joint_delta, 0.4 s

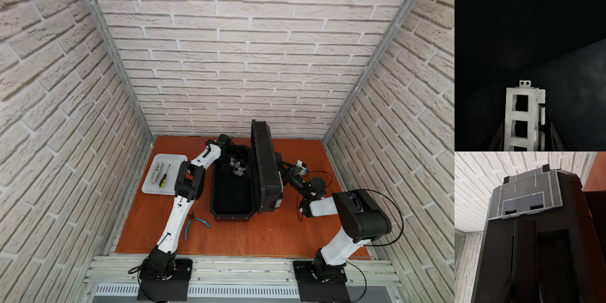R joints 7 99 26 82 -32 105, 393 -168 209, 77 62 13, -1 22 -98, 22. L joints -22 149 129 -56 29 86, 478 26 23, 0 -52 -85, -93 31 -20, 48. Camera -104 79 884, 64 -1 -77, 1 -100 2

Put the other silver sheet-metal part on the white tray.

R500500500500500500478 L500493492507498498496
